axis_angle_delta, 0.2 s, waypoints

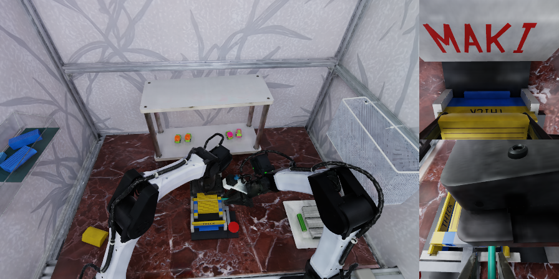R 289 -66 78, -3 84 -55, 100 1 -3, 19. L 324 9 78, 17 0 -99, 1 -100 1, 76. Camera -116 22 828, 70 -4 -72, -6 -100 0

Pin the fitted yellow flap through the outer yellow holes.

right position: 0.3 -0.9 -0.1; rotation: 0.27 -0.91 -0.32 1.1; gripper: 2.0
left position: 0.0 0.0 0.0; gripper: 6.5
